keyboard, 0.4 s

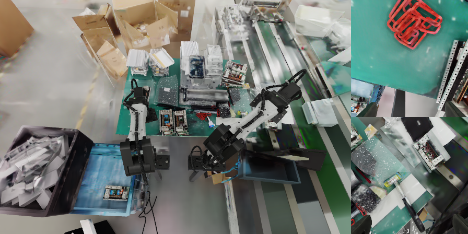R 453 665 391, 38 83 40, 72 0 -69, 94. L -142 807 391, 0 99 16, 95 -5 31, 76. Camera 905, 2 89 46, 100 -2 0

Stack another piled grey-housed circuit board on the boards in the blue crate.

L> d89 r7 w27 i2 e14 j1
